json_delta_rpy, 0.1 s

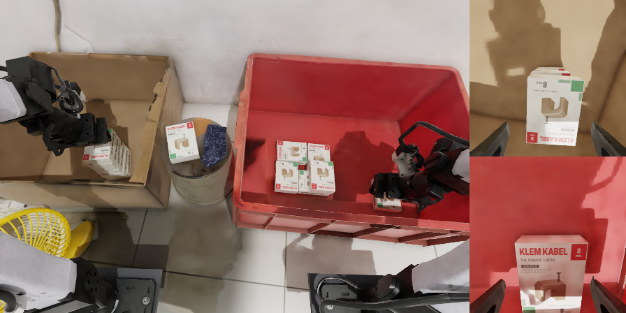R 267 -419 48, 16 -2 -99, -12 -99 0, 85. L 342 373 178, 25 4 -97, 19 -98 1, 83. Camera 46 6 730, 43 1 -90, 3 -100 0

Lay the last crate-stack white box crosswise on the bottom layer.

{"right": {"position": {"x": 0.1, "y": -0.6, "z": -3.3}, "grip": 0.92}}
